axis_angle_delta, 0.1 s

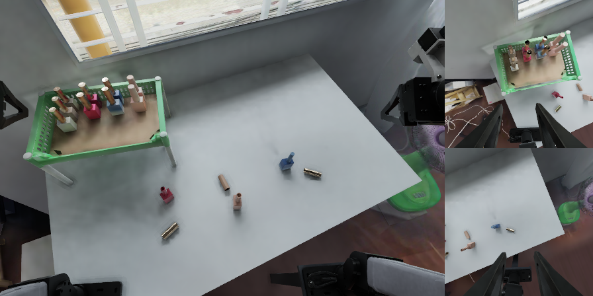R 271 -355 294, 42 -1 -91, -4 -100 -1, 45. L 290 334 314, 49 -2 -87, -5 -100 0, 54. Camera 32 -2 622, 48 -6 -87, -7 -100 3

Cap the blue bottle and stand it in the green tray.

right position: 0.2 0.4 -3.3; rotation: 0.07 0.33 -0.94 17.8; gripper: 3.8
left position: 4.4 -6.4 0.4; rotation: -0.13 -0.68 -0.72 6.4; gripper: 5.4
